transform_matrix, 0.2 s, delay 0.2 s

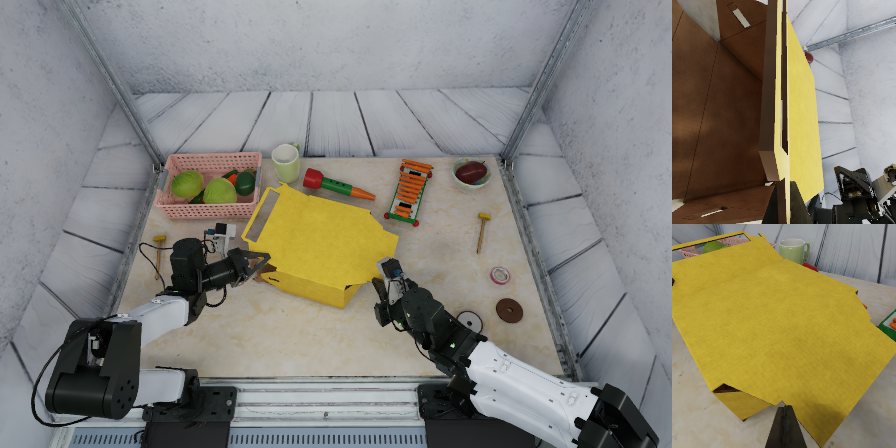R 229 -115 150, 78 50 -38, 52 -85 -4, 0. L 302 146 141, 51 -81 -28, -13 -40 91, 2. Camera -140 -36 950, 55 1 -83, 0 -100 -2
right matrix: 0.346 0.524 0.779 0.229 0.167 -0.851 0.498 -0.115 0.923 -0.042 -0.381 0.150; gripper: 0.000
left matrix: 0.852 -0.131 0.507 0.302 0.423 -0.398 -0.814 0.146 0.309 0.908 -0.284 0.141; gripper: 0.002

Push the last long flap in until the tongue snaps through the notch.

right matrix: 0.262 0.816 0.515 0.259 0.368 -0.578 0.729 -0.128 0.892 -0.002 -0.452 0.148
left matrix: 0.844 -0.131 0.520 0.303 0.433 -0.404 -0.806 0.147 0.315 0.905 -0.285 0.141; gripper: 0.000
